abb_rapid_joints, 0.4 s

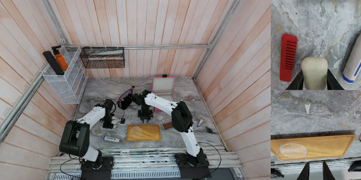R joints 45 126 107 -84 -9 49, 244 -19 85, -27 -5 -96, -6 -100 7, 23. L joints -13 88 51 -53 5 80, 236 233 50, -1 -9 -100, -100 6 1, 38. Camera -115 59 895, 63 -1 -78, -3 -100 -1
T_ROB_R: MoveAbsJ [45.4,125.9,107.4,-84.0,-8.7,48.6], vmax, fine, tool0;
T_ROB_R: g_MoveTo 23.3;
T_ROB_L: MoveAbsJ [-13.2,87.9,51.3,-52.6,5.2,80.3], vmax, fine, tool0;
T_ROB_L: g_MoveTo 38.1;

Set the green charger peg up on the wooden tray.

T_ROB_R: MoveAbsJ [41.2,120.7,106.4,-83.8,2.2,43.9], vmax, fine, tool0;
T_ROB_R: g_MoveTo 40.6;
T_ROB_L: MoveAbsJ [-25.1,86.5,54.1,-55.0,4.6,67.0], vmax, fine, tool0;
T_ROB_L: g_MoveTo 0.0;
